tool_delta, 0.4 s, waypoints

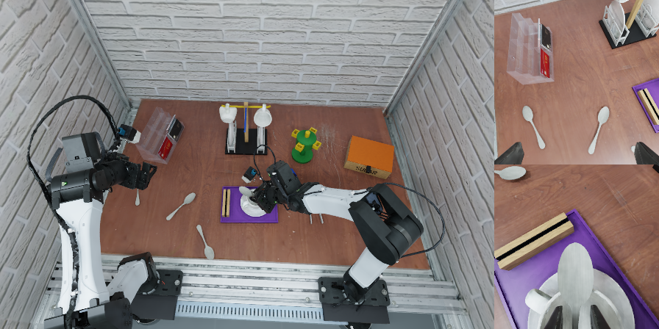R 19 865 427, -59 73 33, 53 5 85, 24. L -300 646 414, 22 70 68, 94 2 -33, 86. Camera 932, -1 84 54, 100 1 0

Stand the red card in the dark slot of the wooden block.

R498500488500499500501 L504489525500495498495
